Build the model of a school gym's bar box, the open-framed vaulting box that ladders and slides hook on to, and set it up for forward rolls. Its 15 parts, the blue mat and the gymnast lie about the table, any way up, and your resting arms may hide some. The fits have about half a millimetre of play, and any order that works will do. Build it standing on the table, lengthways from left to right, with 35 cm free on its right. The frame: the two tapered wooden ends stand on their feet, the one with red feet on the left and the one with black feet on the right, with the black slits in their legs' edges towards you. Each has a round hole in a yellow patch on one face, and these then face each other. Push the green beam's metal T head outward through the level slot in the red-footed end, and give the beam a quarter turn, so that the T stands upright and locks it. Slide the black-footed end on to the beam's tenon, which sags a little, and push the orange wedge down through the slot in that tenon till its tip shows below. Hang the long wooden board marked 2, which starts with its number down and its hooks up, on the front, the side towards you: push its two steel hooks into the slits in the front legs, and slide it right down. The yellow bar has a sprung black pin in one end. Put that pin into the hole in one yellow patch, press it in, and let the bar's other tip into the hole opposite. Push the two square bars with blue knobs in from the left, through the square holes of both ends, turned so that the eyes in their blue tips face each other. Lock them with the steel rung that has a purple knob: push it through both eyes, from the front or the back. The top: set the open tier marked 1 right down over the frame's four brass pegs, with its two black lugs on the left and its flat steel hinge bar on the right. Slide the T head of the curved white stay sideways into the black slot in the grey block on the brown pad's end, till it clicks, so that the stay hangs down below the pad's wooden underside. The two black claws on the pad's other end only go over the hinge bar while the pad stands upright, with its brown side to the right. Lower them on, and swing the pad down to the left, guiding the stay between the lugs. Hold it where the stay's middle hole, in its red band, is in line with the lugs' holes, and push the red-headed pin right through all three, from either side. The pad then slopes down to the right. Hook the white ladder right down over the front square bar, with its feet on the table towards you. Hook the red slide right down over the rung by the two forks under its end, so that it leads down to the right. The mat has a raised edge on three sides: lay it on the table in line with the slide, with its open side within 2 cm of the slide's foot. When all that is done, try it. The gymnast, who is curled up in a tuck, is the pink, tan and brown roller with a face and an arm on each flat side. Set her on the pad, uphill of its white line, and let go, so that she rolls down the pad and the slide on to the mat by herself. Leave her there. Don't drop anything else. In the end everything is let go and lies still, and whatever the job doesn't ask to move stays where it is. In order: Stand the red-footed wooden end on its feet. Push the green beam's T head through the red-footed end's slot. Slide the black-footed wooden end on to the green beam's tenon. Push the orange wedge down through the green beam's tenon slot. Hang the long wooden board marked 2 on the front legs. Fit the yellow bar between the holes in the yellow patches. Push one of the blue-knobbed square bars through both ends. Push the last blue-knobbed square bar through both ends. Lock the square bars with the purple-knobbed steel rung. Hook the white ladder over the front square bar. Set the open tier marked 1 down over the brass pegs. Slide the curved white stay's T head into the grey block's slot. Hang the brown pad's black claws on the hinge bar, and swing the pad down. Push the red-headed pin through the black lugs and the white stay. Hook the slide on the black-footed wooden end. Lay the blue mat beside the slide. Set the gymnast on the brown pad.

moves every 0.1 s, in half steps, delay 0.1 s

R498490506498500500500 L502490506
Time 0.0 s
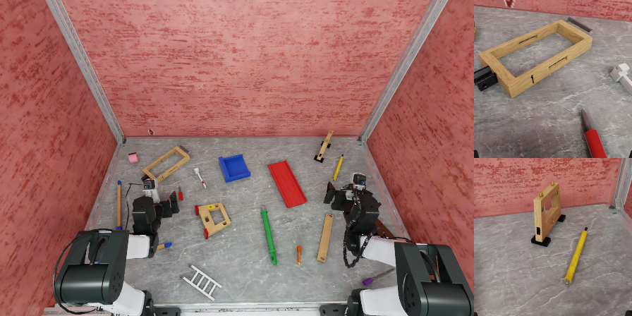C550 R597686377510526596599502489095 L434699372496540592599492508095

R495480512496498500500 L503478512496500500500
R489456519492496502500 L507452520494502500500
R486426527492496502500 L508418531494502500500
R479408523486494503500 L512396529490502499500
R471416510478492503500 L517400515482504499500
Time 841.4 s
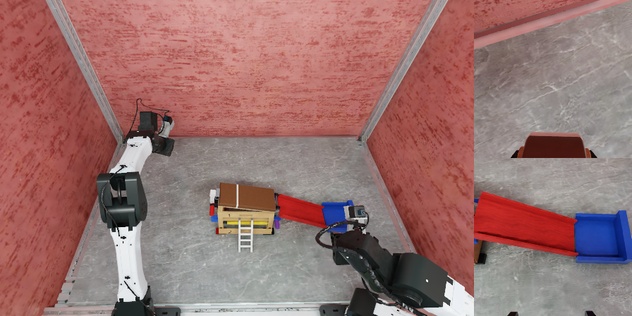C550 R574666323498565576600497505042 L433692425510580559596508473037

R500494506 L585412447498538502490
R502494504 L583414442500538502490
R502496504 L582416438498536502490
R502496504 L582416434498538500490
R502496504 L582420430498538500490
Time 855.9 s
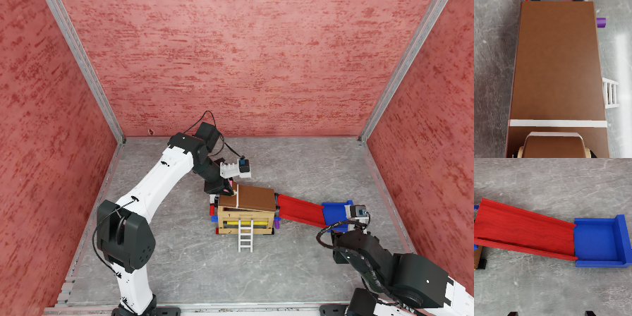C550 R574665324498563577600498504043 L499669359555584501502500400037

L500496496
L500496494
L500496494
L498498494
L498498494
L500498492
L500498492
L498498492
L498498492
L498498492
L500498492
L498498492
L498498492
L498498492
L500498492
L498498492
L498498492
L498498492
L500498492
L500498492
L498498492
L498498492
L498498492
L500498492
L500498492
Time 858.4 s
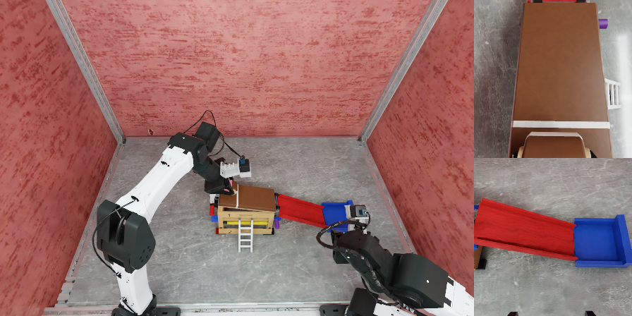C550 R574665324498563577600498504043 L500669359555584502502501400037

L500496492
L500496494
L500496494
L500494494
L500494494
L500494494
L500494494
L500494494
L500496494
L500494494
L500492494
L500490496
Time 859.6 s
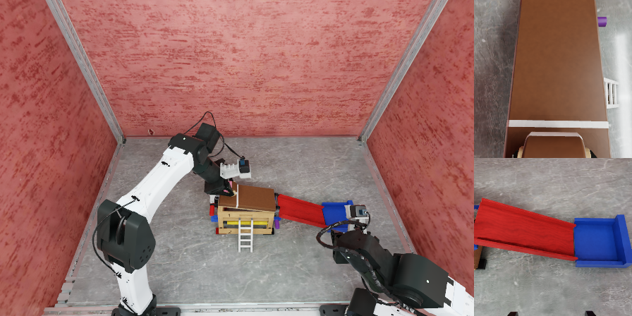C550 R574665324498563577600498504043 L499670359555584501502500400037

L500490496
L500492496
L500492496
L502490496
L502490496
L502490496
L500490498
L500490498
L502490496
L502490496
L502490496
L500490498
L500490498
L500492498
L502492498
L502494498
L502496498
L500498498
L500502498
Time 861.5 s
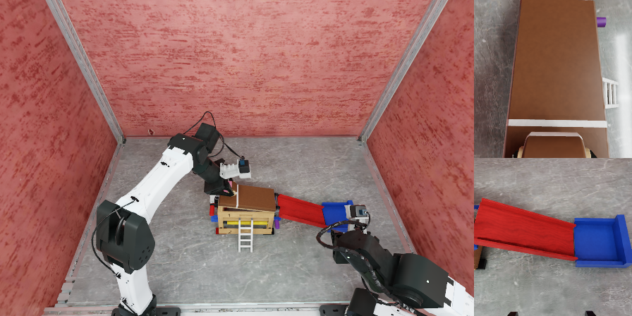C550 R574665324498563577600498504043 L499670359555584501502500400037

L500502500
L500502500
L498504500
L498504500
L498504500
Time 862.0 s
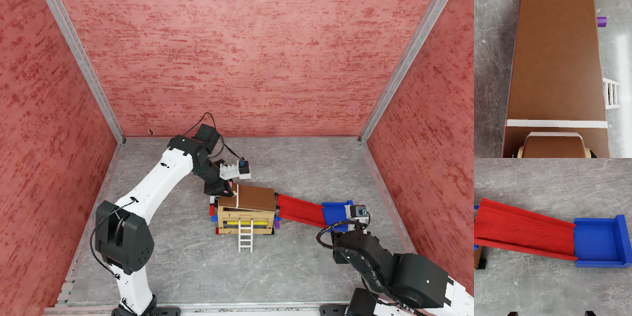C550 R574665324498563577600498504043 L499670359555583502502501400037

L498504500
L498504500
L498504500
L498504500
L498504500
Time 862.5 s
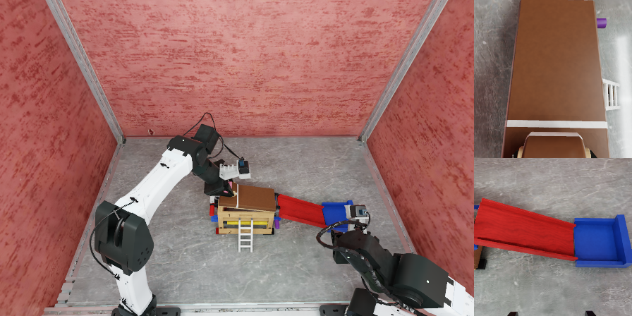C550 R574665324498563577600498504043 L499670359556583502502501400037

L498504500
L498504500
L498504500
L498504500
L498504500
L498504500
L498504500
L498504500
L498504500
L498504500
hold
hold
hold
hold
L500500500
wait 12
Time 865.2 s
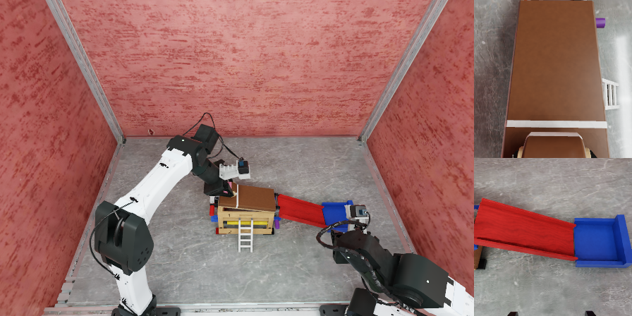C550 R574665324498563577600498504043 L499670358556583501502500400037

hold
L502500502500500498539
L502500502502500498539
L502500502502500498534
L504496502
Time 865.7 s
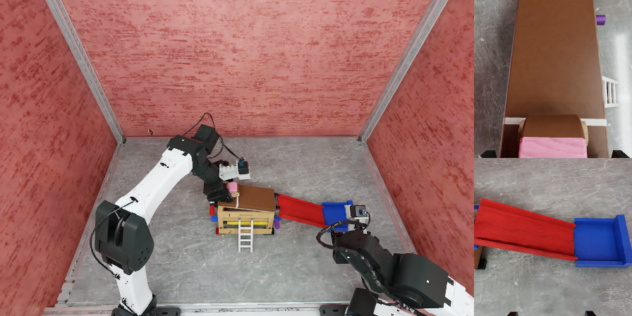C550 R574665324498563577600498504043 L499670358555584501502500400073

L506496502
L506496500
L506496500
L506496500
L506496500
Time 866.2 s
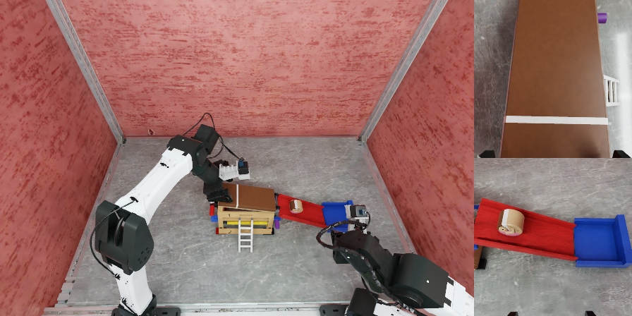C550 R574665324498563577600498504043 L499671358554584501502500400074

L506496500
L506496500
L506494500
L506490502
L506490500
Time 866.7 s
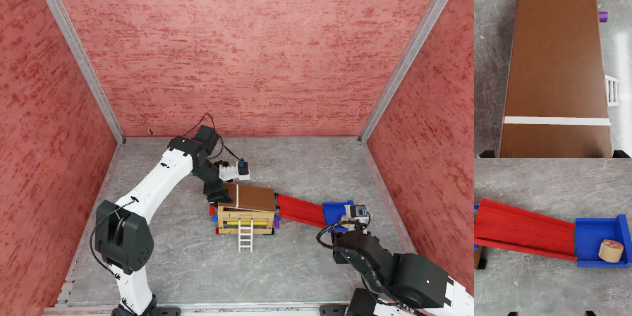C550 R574665324498563577600498504043 L499671359554584502502500400074

L506490498
L502482498
L498474496
L488454495
L482432495
L476418497
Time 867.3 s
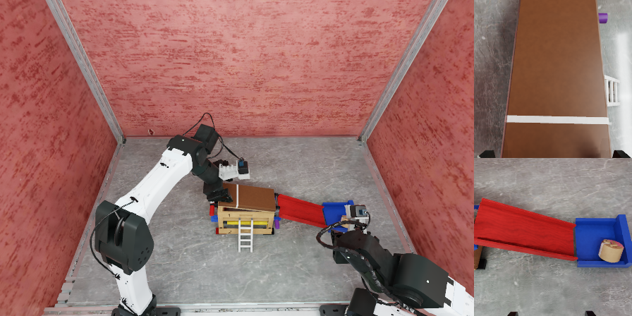C550 R574665324498563577600498504043 L498669359554584502503501400074

L472422492
L471432486494504500500
L471440482490504501500
L481466483488504501500
L487488481488504501500
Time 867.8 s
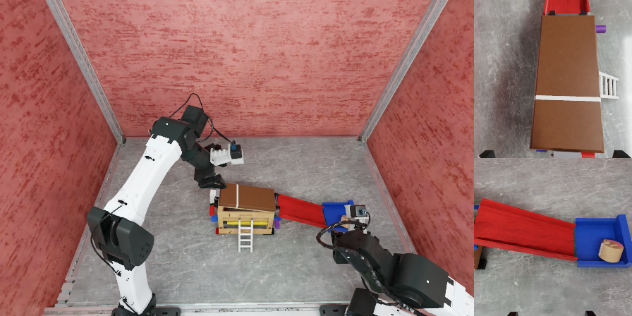C550 R574665324498563577600498504043 L494653361556583507504506400074

L493502482488504499500
L497502490492504500500
L500500494494502498500
hold
hold
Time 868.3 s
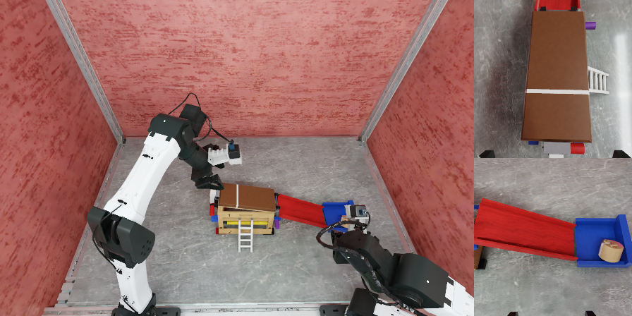C550 R574665324498563577600498504043 L492653358555584503503502400074

hold
hold
hold
hold
hold
hold
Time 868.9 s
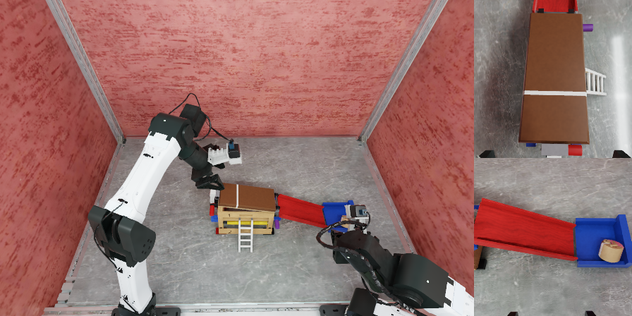C550 R574665324498563577600498504043 L492653358556583502503500400074

hold
hold
hold
hold
hold
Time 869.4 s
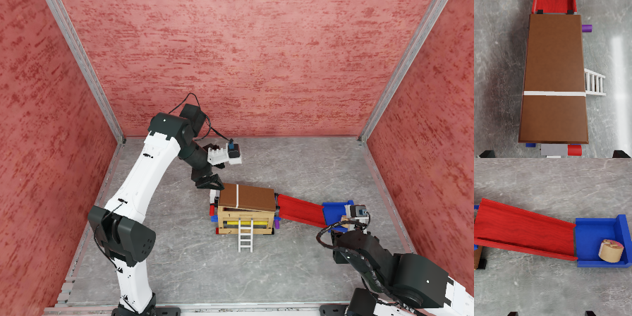C550 R574665324498563577600498504043 L492652358556583501502500400074

hold
hold
hold
hold
hold
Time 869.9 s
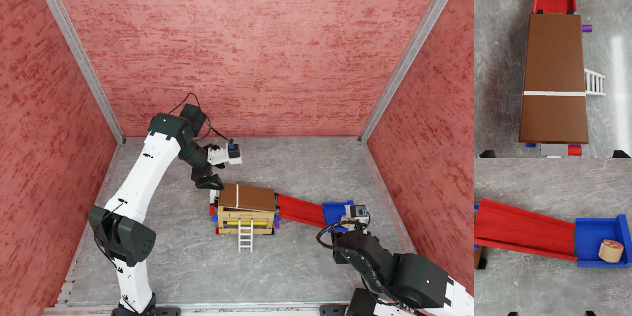C550 R574665324498563577600498504043 L492652358556583501502500400074

hold
hold
hold
hold
hold
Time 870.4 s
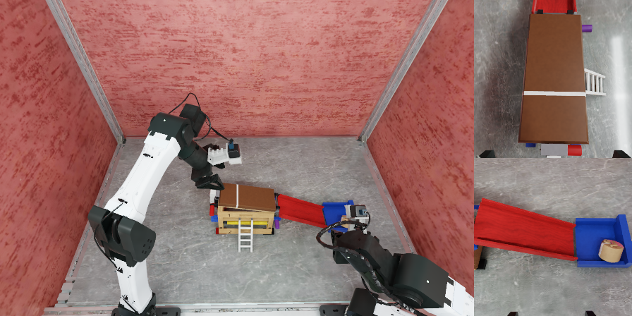C550 R574665324498563577600498504043 L492652358556583501502500400074

done
